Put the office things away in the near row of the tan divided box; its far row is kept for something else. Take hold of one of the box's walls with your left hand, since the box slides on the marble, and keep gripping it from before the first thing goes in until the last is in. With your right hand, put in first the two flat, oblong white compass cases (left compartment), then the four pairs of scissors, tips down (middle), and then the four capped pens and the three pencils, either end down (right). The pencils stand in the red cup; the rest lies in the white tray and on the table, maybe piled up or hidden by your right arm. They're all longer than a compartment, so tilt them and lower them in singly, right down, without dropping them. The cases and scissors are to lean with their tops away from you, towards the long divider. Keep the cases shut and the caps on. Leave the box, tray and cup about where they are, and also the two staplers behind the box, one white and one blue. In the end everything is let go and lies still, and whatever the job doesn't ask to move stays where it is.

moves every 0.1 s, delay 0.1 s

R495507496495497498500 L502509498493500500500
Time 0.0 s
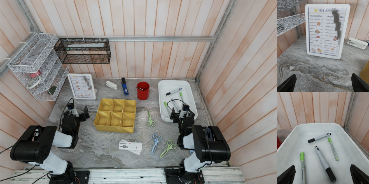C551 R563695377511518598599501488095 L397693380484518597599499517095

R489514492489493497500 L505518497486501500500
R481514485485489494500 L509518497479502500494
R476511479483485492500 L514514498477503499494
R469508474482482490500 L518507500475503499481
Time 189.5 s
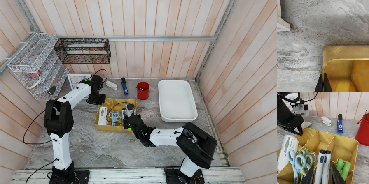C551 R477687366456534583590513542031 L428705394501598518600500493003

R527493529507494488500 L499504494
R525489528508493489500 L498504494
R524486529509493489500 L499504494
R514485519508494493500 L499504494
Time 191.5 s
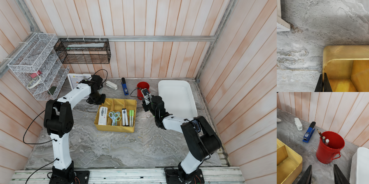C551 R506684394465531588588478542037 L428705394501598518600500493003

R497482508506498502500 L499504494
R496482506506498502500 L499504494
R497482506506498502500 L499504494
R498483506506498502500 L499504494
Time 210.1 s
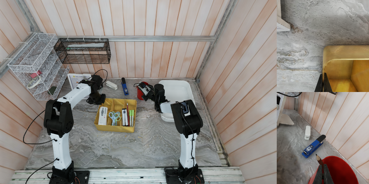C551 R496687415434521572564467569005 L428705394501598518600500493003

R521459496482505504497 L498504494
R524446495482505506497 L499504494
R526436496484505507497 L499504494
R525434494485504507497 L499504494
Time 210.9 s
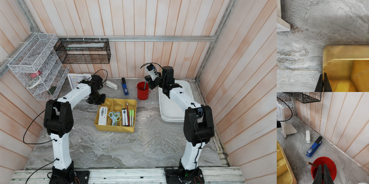C551 R507661416436538567570494571005 L428705394501598518600500493003

R511471478475502498497 L499504494
R501490474473501496497 L499504494
R494508471470502495497 L499504494
R486527468467502494497 L499504494
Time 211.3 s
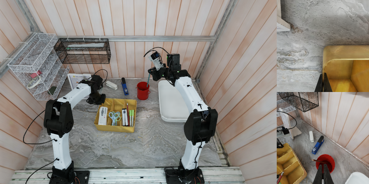C551 R511646413437548561572505570005 L428705394501598518600500493003

R481531466467503494497 L499504494
R479529465469505495497 L499504494
R479525465470506495497 L499504494
R479523465471506496497 L499504494
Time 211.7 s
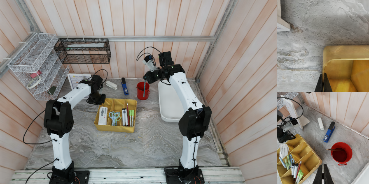C551 R503653404439566544572523566005 L428705394501598518600500493003

R478523466472506497497 L499504494
R487518474479506498497 L498504494
R485517475481505498497 L499504494
R484514479484504499497 L499504494
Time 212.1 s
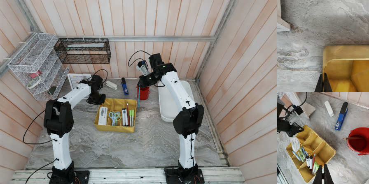C551 R494659395440575527573537557005 L428705394501598518600500493003

R483511482487503499497 L499504494
R482510483488502499497 L499504494
R484507486490502500497 L499504494
R486505489492502500497 L499504494
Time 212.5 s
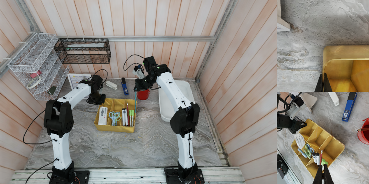C551 R489663390441579518574544550005 L428705394501598518600500493003

R487504490493502501497 L499504494
R489502491494502501497 L498504494
R490501493495501501497 L499504494
R491501493496501501497 L499504494
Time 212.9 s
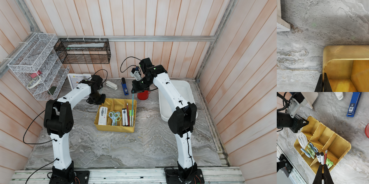C551 R485665387441580514575547546005 L428705394501598518600500493003

R491502494496501501497 L499504494
R490501493496501501497 L499504494
R491502494496500501497 L499504494
R493502496 L499504494
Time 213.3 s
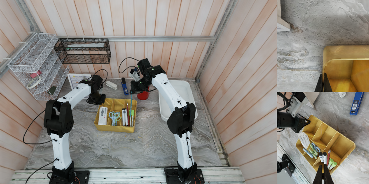C551 R483666386441580512575549544005 L428705394501598518600500493003

R496501497 L499504494
R498498498 L499504494
R498495498 L499504494
R498495498 L499504494
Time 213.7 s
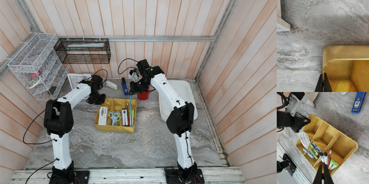C551 R482667386441580510575550543005 L428705394501598518600500493003

R498496498 L499504494
R498497497 L499504494
R498498497 L499504494
R499497497 L498504494
R499498497 L499504494
R498498497 L499504494
R498498497 L499504494
R498498497 L499504494
R498498497 L499504494
R499498497 L499504494
R498498497 L499504494
R498498497 L499504494
R498498497 L499504494
R498497497 L499504494
R499498497 L498504494
R499498497 L499504494
R499497498 L499504494
R499497498 L499504494
R499497498 L499504494
R499498498 L499504494
R499498498 L499504494
R497504500502500501497 L499504494
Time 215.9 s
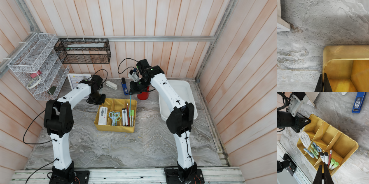C551 R482667385441580510575550543005 L428705394501598518600500493003

R496511501504500502497 L499504494
R498521498504501502497 L498504494
R500519494506501503497 L499504494
R501510495509501504497 L499504494
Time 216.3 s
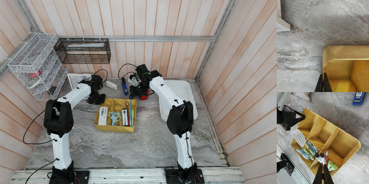C551 R482678383443582506576551540005 L428705394501598518600500493003

R500505497511501505497 L499504494
R500507498511501505497 L498504494
R501512496509501504497 L498504494
R501511495507501503497 L499504494
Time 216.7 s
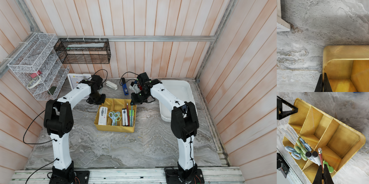C551 R483688379442581507576551540005 L428705394501598518600500493003

R501506496506501502497 L499504494
R500495500507501502497 L499504494
R501489504508501502497 L499504494
R502487505507501501514 L499504494
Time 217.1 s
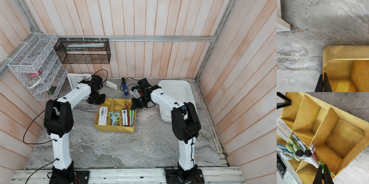C551 R484694376441581506575552540005 L428705394501598518600500493003

R502487505507501501513 L499504494
R503487505506501501510 L499504494
R503488504506501500500 L499504494
R503488503505501500500 L499504494
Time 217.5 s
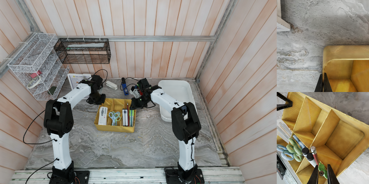C551 R483694376441580507575552541016 L428705394501598518600500493003

R504488503505501500500 L499504494
R511481503506503498500 L499504494
R517474504506504497500 L498504494
R520467510511508495500 L498504494
R520461516517513493500 L499504494
R516464519521516491507 L499504494
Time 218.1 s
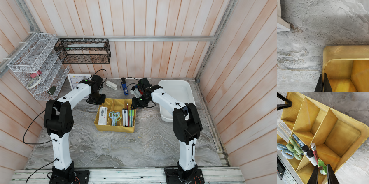C551 R485691377443582510578549540016 L428705394501598518600500493003

R515470522523519490507 L499504494
R511479522523519489508 L499504494
R510486523522519488505 L499504494
R510487527523520488506 L499504494
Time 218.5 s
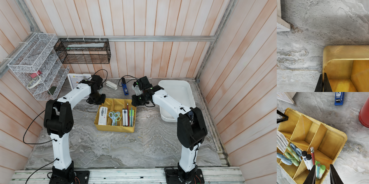C551 R487686381454583531587534537026 L428705394501598518600500493003

R511484529525520489500 L499504494
R511482529525520490505 L499504494
R511481529526520490500 L499504494
R511480529526519491506 L498504494
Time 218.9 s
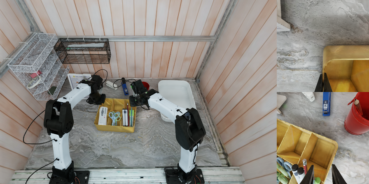C551 R487687386470581550594517529032 L428705394501598518600500493003

R511482528526519491505 L499504494
R511484526526519490500 L499504494
R511487525525519490500 L499504494
R511489524525519489500 L498504494
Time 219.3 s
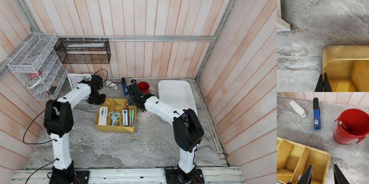C551 R487684392484570569598503519037 L428705394501598518600500493003

R512490522525519489500 L499504494
R513488520525519489500 L499504494
R513485519525519488500 L499504494
R512483518524519489500 L499504494
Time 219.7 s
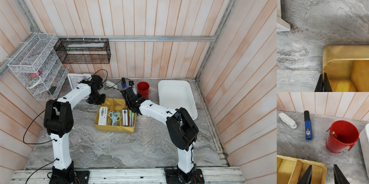C551 R487684396501557582599490506037 L428705394501598518600500493003

R512483516523518490500 L499504494
R512482513520516491500 L499504494
R511481512519515492500 L499504494
R511481511518515493500 L498504494
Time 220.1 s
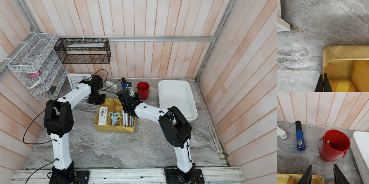C551 R488683401515541590598480493037 L428705394501598518600500493003

R509483508514512495500 L498504494
R508485506512511496500 L499504494
R507483505511509497500 L499504494
R506483504510508498500 L499504494
